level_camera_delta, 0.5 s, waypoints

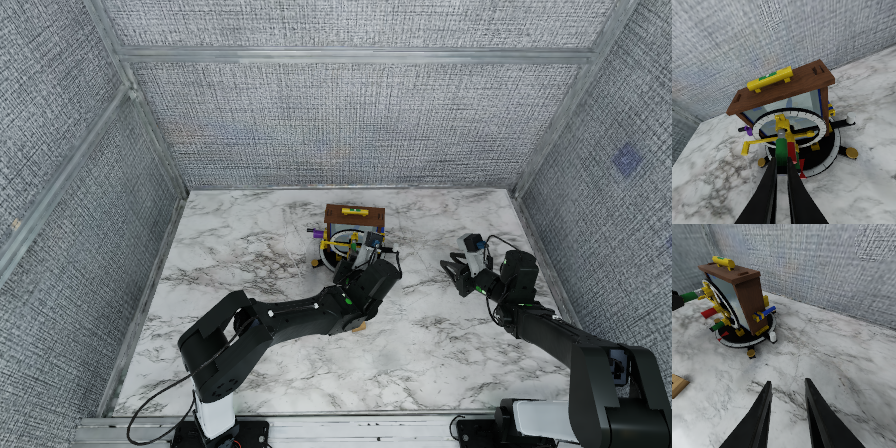R 285 746 487, -53 36 77, 82 0 57, 33. L 45 724 490, -7 34 94, 94 34 -6, 12. Camera 885, 0 78 63, 100 0 0

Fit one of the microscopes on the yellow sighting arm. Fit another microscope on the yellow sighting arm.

R500500500500500500501 L501501503500500500488
